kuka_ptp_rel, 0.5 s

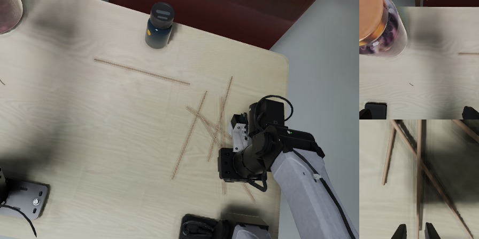R joints 4 66 35 -59 0 -5, 150 -234 44, -1 1 -100, 17 -99 -1, 20. L joints 13 77 99 -84 6 11, 279 301 306, 46 1 -89, 2 -100 -1, 92. Camera -7 7 702, 36 -14 -92, 18 -96 22

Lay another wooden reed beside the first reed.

R: PTP_REL {A1 -0.49, A2 0.92, A3 -2.33, A4 4.54, A5 0.03, A6 -0.46}
R: GRIP(21.0)
